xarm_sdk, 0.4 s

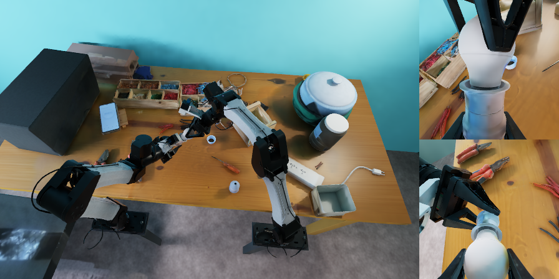R 341 75 164, -26 71 -65, 91 -3 -40, 45. L 320 130 110, 72 -58 -39, -70 -61 -38, 40. Camera -133 -33 935, 50 3 -86, 8 -100 2
right.set_servo_cartesian([340.8, 74.5, 164.1, -148.1, -40.1, 66.1])
right.set_gripper_position(407)
left.set_servo_cartesian([319.6, 130.4, 109.8, -135.9, -57.2, -88.0])
left.set_gripper_position(359)

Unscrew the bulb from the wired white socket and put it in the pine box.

right.set_servo_cartesian([348.5, 52.9, 179.6, -147.7, -39.3, 64.2])
right.set_gripper_position(371)
left.set_servo_cartesian([319.6, 135.4, 108.1, -139.0, -57.1, -83.5])
left.set_gripper_position(266)
